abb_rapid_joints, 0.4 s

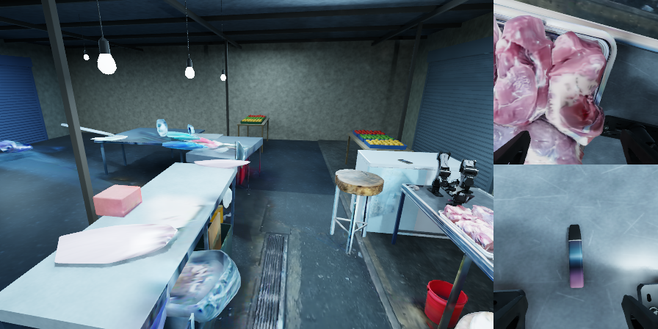R joints 70 78 46 -69 -30 -108, -32 -4 78, -54 0 -84, 7 100 -4, 91. L joints 63 79 79 -84 6 50, 116 392 189, 11 3 -99, 24 -97 -1, 92. Camera 1486 2550 1082, 17 -94 -30, -98 -18 0
T_ROB_R: MoveAbsJ [70.4,78.2,45.9,-69.1,-30.0,-108.0], vmax, fine, tool0;
T_ROB_R: g_MoveTo 91.4;
T_ROB_L: MoveAbsJ [63.3,79.1,78.7,-84.4,5.5,49.7], vmax, fine, tool0;
T_ROB_L: g_MoveTo 92.0;

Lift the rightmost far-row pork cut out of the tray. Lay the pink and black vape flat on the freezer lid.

T_ROB_R: MoveAbsJ [73.0,77.6,44.6,-66.8,-30.6,-108.9], vmax, fine, tool0;
T_ROB_R: g_MoveTo 91.7;
T_ROB_L: MoveAbsJ [64.4,79.6,74.9,-81.9,4.7,51.2], vmax, fine, tool0;
